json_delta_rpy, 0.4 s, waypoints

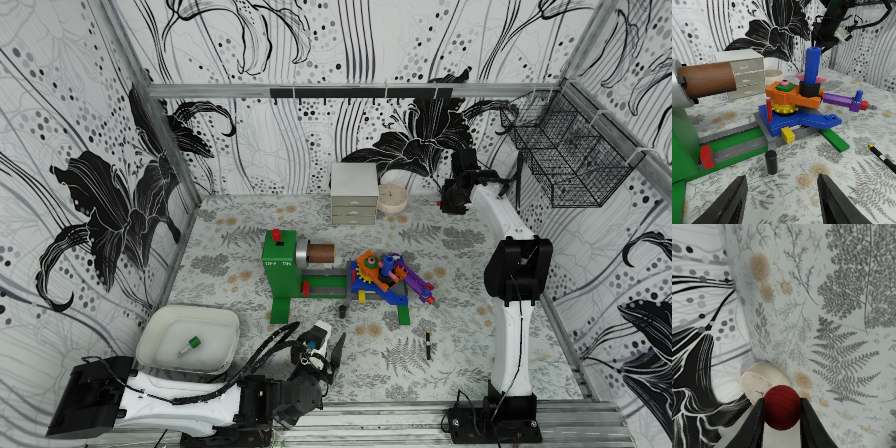R 577 -296 145, 52 -4 -86, -84 15 -52, 27. L 158 69 165, 87 -46 -18, -47 -88 0, 50. Camera -125 60 884, 64 -1 -77, -1 -100 0

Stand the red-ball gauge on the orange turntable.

{"right": {"position": {"x": -73.5, "y": 95.2, "z": 78.3}, "rotation": {"roll": -20.2, "pitch": 1.5, "yaw": 11.4}, "grip": 0.13}, "left": {"position": {"x": 0.0, "y": 0.0, "z": -0.1}, "grip": 0.52}}
